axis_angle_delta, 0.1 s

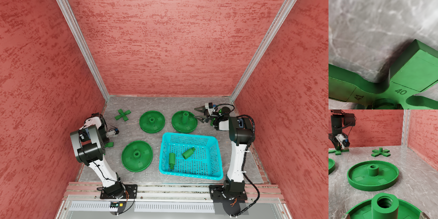R 463 -172 140, 17 99 1, 99 -17 2, 67. L 274 474 28, -16 19 -97, -78 -63 0, 23. Camera -110 55 878, 63 0 -77, 0 -100 0

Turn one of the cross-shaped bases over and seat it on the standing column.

right position: 1.2 1.5 0.6; rotation: 0.14 0.99 -0.06 11.2; gripper: 6.7
left position: -0.7 -0.4 1.3; rotation: -0.32 0.95 0.00 1.6; gripper: 0.0
